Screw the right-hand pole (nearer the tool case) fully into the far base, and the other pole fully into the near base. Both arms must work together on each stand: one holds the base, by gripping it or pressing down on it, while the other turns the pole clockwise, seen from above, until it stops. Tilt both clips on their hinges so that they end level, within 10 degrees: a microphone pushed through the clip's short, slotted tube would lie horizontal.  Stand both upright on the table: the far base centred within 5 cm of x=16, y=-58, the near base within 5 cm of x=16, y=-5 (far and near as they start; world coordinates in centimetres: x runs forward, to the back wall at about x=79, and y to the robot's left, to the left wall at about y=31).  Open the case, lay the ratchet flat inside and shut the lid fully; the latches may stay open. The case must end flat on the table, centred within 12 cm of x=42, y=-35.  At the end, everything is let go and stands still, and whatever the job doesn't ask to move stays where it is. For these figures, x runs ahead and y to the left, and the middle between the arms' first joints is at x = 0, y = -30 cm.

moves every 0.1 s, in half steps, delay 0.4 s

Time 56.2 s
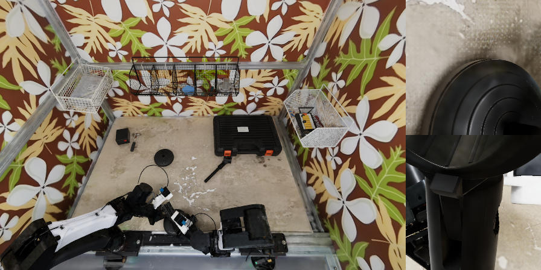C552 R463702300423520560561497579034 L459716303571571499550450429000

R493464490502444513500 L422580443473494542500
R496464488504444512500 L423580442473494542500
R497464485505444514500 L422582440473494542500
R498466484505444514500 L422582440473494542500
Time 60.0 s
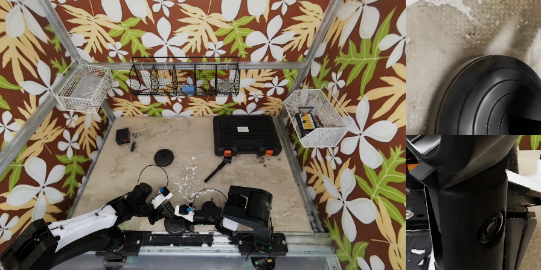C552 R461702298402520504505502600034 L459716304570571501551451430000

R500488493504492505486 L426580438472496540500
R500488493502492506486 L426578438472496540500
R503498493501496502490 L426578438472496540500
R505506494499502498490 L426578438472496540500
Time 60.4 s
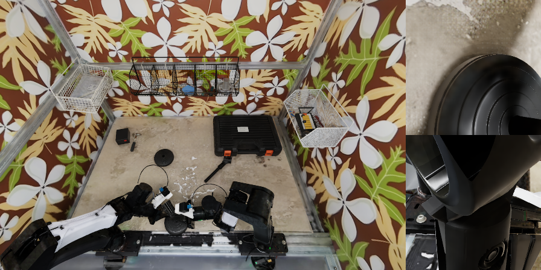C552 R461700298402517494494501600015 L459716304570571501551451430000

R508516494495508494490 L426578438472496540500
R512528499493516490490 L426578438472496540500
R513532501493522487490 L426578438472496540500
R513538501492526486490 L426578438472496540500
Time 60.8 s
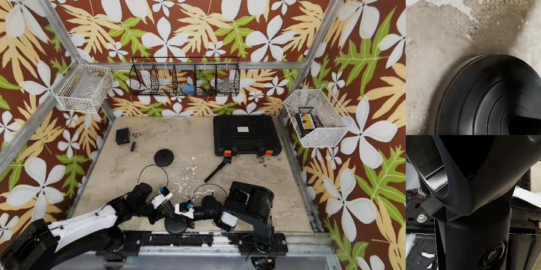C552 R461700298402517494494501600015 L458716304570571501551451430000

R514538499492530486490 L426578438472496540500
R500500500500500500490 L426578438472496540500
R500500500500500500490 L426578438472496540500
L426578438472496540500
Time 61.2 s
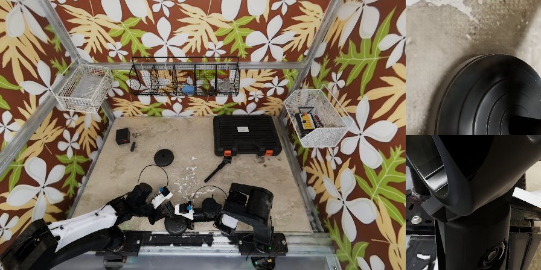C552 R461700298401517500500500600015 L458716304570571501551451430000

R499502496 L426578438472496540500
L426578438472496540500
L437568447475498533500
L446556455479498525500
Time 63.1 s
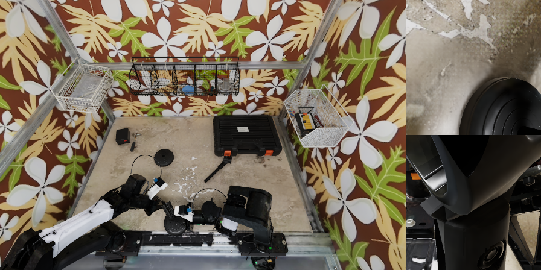C552 R461700298401517505505500600015 L454708313569571509559451435000

L502492526481480508514
L499498530478474514506
L497500537476468518517
L496500540475464520512
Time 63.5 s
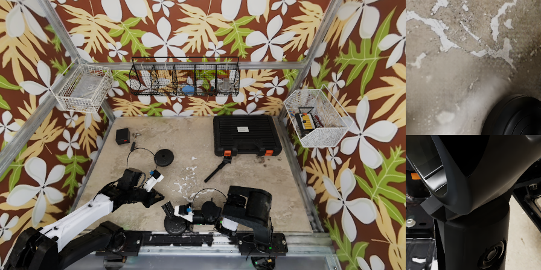C552 R461700298401517505505500600015 L451706320567573514565451442006

R502488499 L493502542474460522519
R502476499 L492502543475458523513
R497458500 L490504544478454524519
R494440502 L489506543478454524512
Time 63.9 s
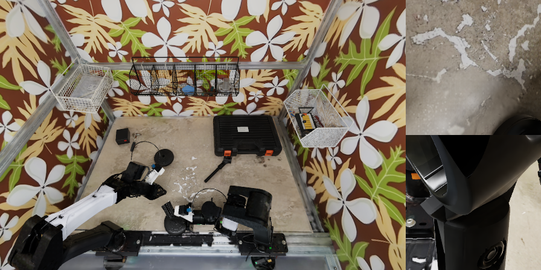C552 R461700298401517504505500600015 L452704327560578516575451455024

R477426509501498504490 L488506541479452525519
R460414516503496510490 L486506542479452525513
R432410525506492515490 L486506542482452526517
R417412528507490520490 L483508542484452526510
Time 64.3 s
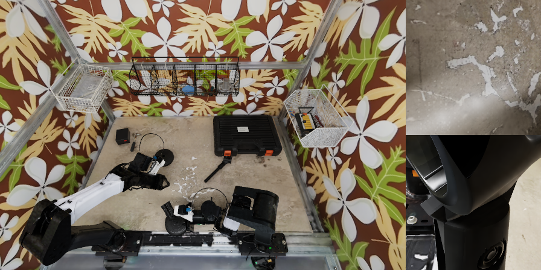C552 R461699297402521504504501600015 L452703336547586519587458476048

R409424534507488520490 L483508542487450527511
R409444534506486518490 L482508540488450528506
R425464529507488517490 L483506542491450529500
R436470524508488519490 L482506543493448527500
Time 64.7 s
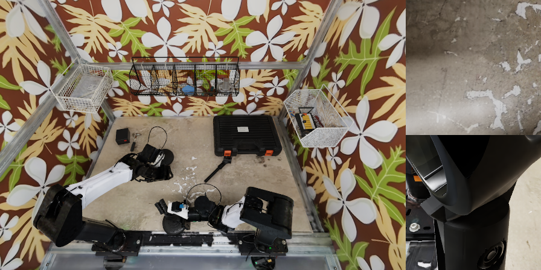C552 R456695298403525500501503600015 L452703345532592522594467499071

R455472516508492521490 L479508542495448528500
R465472513510496525490 L475508540497448530500
R478478511509500523490 L475508540499450530500
R485488511508504519490 L475506540502450530500
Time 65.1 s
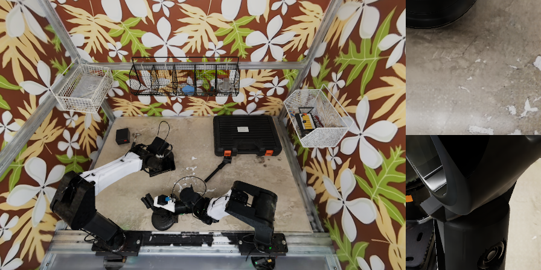C552 R443697303404527494495505600015 L452702355516596525595478521079

R491496511507510513490 L473506542505450531500
R493504510504514509490 L473506542507450530500
R497508512502518503490 L469510539507454530500
R501512514501522502490 L469510532507460527500
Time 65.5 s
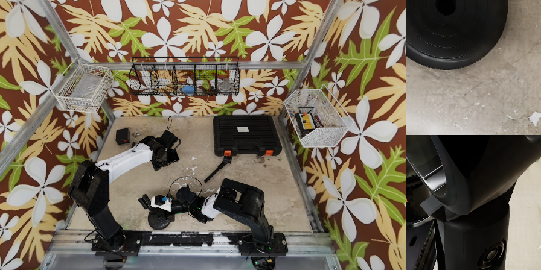C552 R439699303403523491491503600015 L452702365499596529589488543079

R502514513499520498490 L467512516505468524500
R503516515499520498490 L469514508502476520500
R505518514498518497490 L471516504500482517500
R506520515496518495490 L475516506499486516500
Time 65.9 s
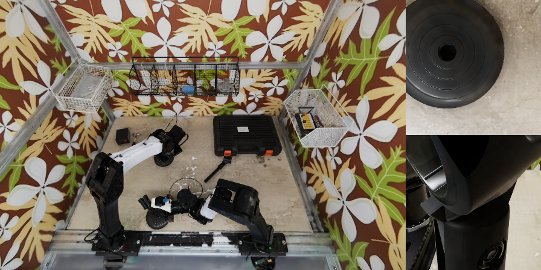C552 R438700304402519493493500600015 L451702375483593533579493561079

R508520514496516495490 L476516505498488514500
R508520514496514495490 L474518502495492514500
R508520514498514494490 L474520499494494512500
R508520514497512492490 L473522497494494512500
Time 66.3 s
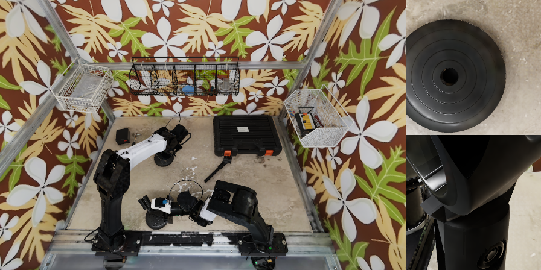C552 R438700303402517497497500600015 L449702379474590535571494570079

R508520514497512492490 L474522499495494511500
R508520514497512492490 L474518499494496509500
R507520513497512492490 L478514496496496508500
R508520514497512492490 L480512497496496508500
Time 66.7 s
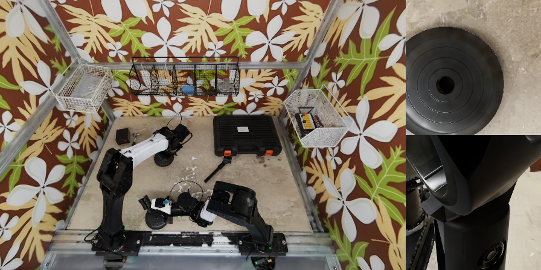C552 R438700304401517499499500600015 L449704381471589535570495571079

R508520514497512492490 L482512496496498508500
R508520514497512492490 L484512495496498508500
R508520514497512492490 L484514495495498506500
R508520514497512492490 L484514495495498506500
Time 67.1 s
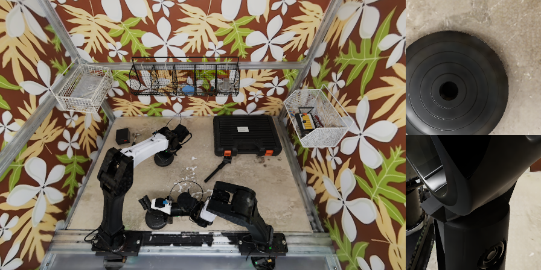C552 R438700304401517499499500600015 L448704381469589534569496572079

R507520513497512492490 L484514495495498506500
R507520513497510492490 L484514495495498506500
R507520510497506492490 L483514493495498506500
R507520507498504494490 L485514493495498506500
R505520504498504494490 L487512492495498506500
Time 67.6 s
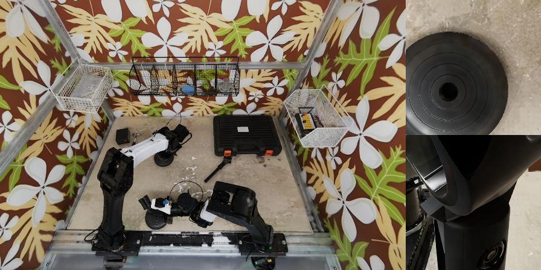C552 R438700304401517500500500600015 L448704381469589535569496572079

R505520504498504494490 L490510493495498506500
R505520504497504492490 L490508493496498505500
R505520504497502492490 L491506491496500505500
R505520504497502492490 L491504491496500505500
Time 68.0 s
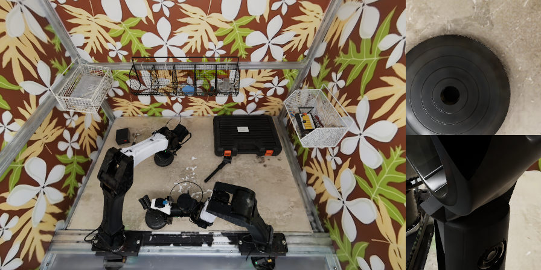C552 R438700304401517502502500600015 L447705381469589534569496573079

R505520504498502494490 L491504491496500505500
R505520504498502494490 L491504491
R505520504498502494490 L491504491
R505520504498502494490 L491504491
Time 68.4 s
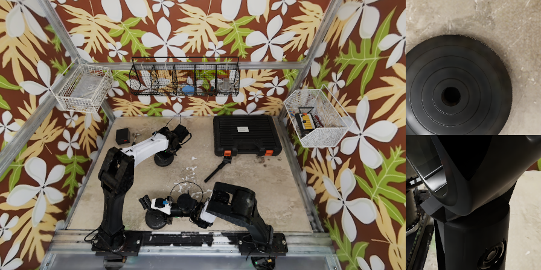C552 R438700304401517502502500600015 L447705381468588534569497573079

R505520504497502492490 L491504491
R505520504497502492490 L493504493
R505518504497502492490 L495504494
R505518504498502494490 L495504494
R505520504497502492490 L496504495
R505518504497502492490 L496504495
R505518504497502492490 L496504495
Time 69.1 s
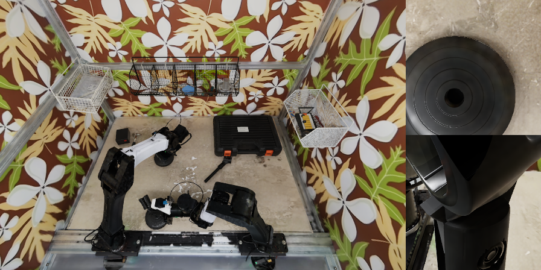C552 R438700304401517502502500600015 L446705381467588534569498573079

R505520504497502492490 L496504495
R505518504497502492490 L496504495
R502506503500502497490 L496504495
R501494504501502502490 L498504497
R499478506503502508490 L498504497
R495462506505502514490 L498504497
R493450507507502517490 L498504497
R490438507508500521490 L498504497
R491440504508500521540 L498504497
R491440504508500521540 L498504497
R491440504508498521536 L498504497
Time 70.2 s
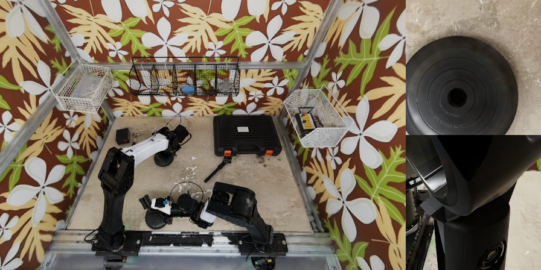C552 R438700304401517503503500600015 L446705381467588533569499573079

R490440500508496521507 L498504497
R490440497508494521500 L498504497
R490440497508494521500 L499504498
R490440497508494521500
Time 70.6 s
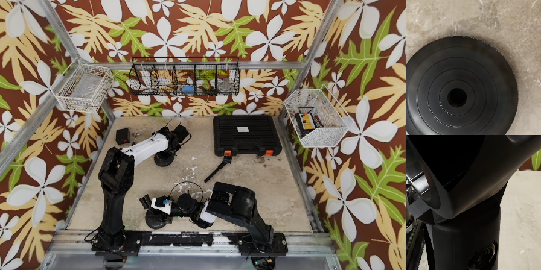C552 R438700305402517505505500600055 L446705381467588533569499573079

R490440497508494521500
R505446494506494515500
R520454493505494506500
R543462488502494496500
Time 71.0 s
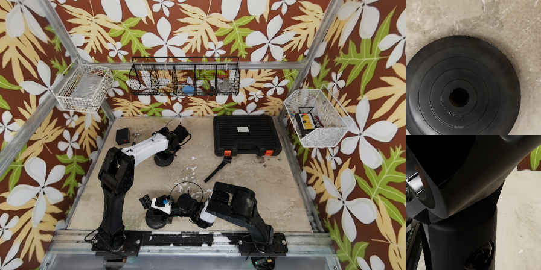C552 R438700305402517506506500600059 L446706380466588533569499573079

R555466485501492487500
R559462482500492480500
R558468481497492472500
R551472478498492470500
R545478477497492468500
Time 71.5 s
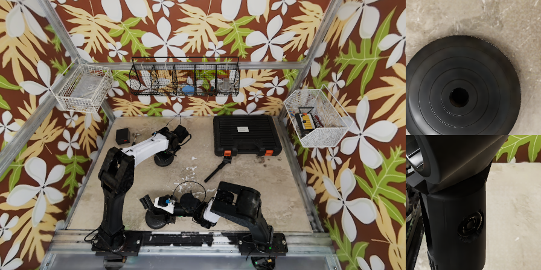C552 R443700306402521506506500600059 L446706380466588533569499573079

R537492490490498473500
R527496507485506479500
R521484529478516484500
R518468542475524489500
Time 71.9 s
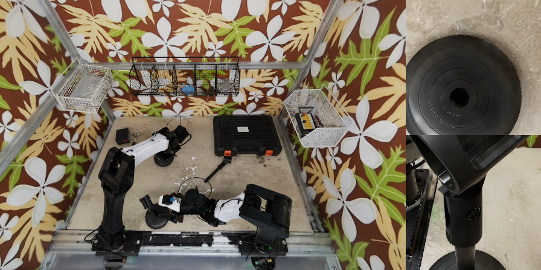C552 R451694305406533506506500600059 L446706380466588532569500573079

R516450550471530494500
R517446552469532495500
R519452550468534493500
R521456549468536493500
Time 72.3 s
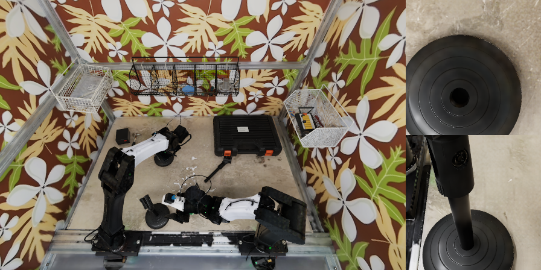C552 R458699306413549506511507599059 L446706380466588532569500573079

R522458548468536493500
R524456550468538496500
R524454550469538498495
R524452550469538498495
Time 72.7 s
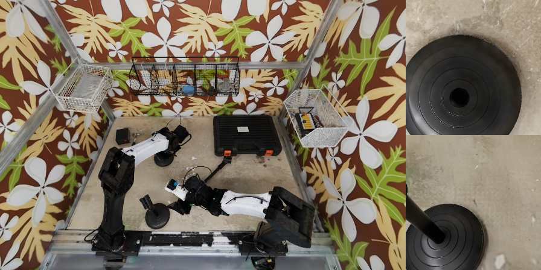C552 R462696315419558513530520593059 L446706380466588532569500573079

R524452547470538497500
R526456546472540498500
R530464542470540497500
R534474540469540495500
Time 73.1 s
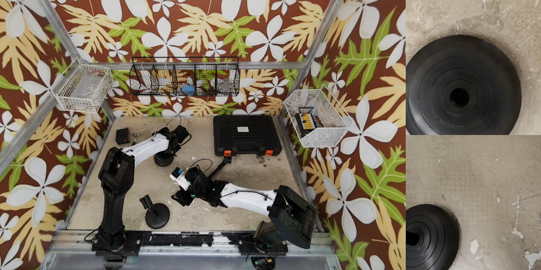C552 R467695323428567519550531581057 L446706380466588532569500573079

R536478540471542494500
R535480539472542495500
R537482537472542495500
R536480540473542497500
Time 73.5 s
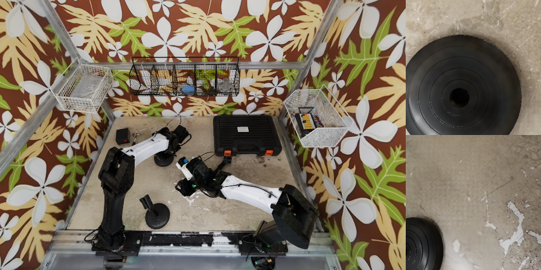C552 R472692330436573523566539564055 L446706380466588532569500573079

R535478541473544497495
R536478540475544496495
R536478540475544496500
R538478539475544496500
